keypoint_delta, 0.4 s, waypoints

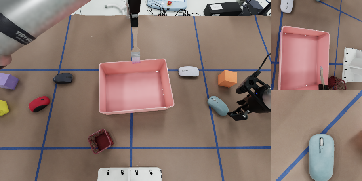R 447 610 138, -5 100 5, 73 0 68, 74. L -1 329 343, 6 85 -52, 11 -52 -85, 6. Camera 684, 1 94 34, 100 -1 0

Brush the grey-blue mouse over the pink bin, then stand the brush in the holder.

R503516495479497523479496523 L500500499499504507500497497
